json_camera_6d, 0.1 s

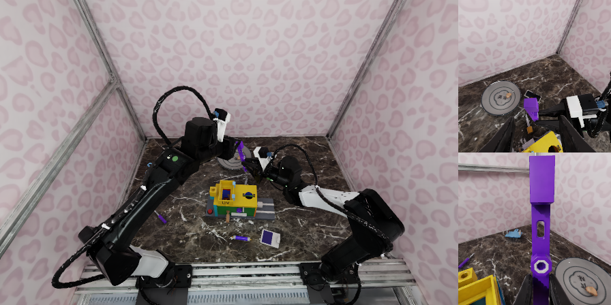R 67 38 809, -84 -37 40, 54 -64 55, 15. L 10 -41 679, 57 -27 77, 82 27 -51, 49. Camera 874, 0 -66 -75
{"right": {"position": [0.067, 0.038, 0.809], "rotation": [-0.057, -0.675, -0.736, 0.540, -0.641, 0.546], "gripper": 0.015}, "left": {"position": [0.010, -0.041, 0.679], "rotation": [0.070, -0.927, -0.369, 0.815, 0.266, -0.514], "gripper": 0.049}}

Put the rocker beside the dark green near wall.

{"right": {"position": [0.063, 0.016, 0.788], "rotation": [-0.007, -0.607, -0.795, 0.535, -0.674, 0.509], "gripper": 0.000}, "left": {"position": [0.010, -0.041, 0.679], "rotation": [0.070, -0.927, -0.369, 0.815, 0.266, -0.514], "gripper": 0.050}}
